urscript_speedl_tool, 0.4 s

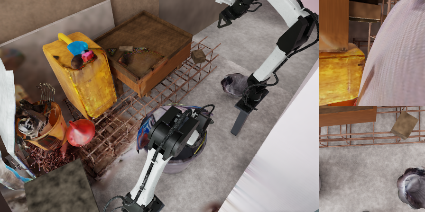R 316 556 961, -33 89 32, 69 0 72, 94. L 57 839 593, -52 36 78, 33 92 -20, 22. Camera 1188, 0 78 62, 100 0 0

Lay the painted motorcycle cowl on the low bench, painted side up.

speedl(in_tool([0.000, 0.000, 0.000, 0.00, 0.00, 0.00]), a=5) # right
rq_move(0) # right
speedl(in_tool([-0.008, -0.106, -0.063, -0.03, -0.01, 0.02]), a=5) # left
rq_move(255) # left
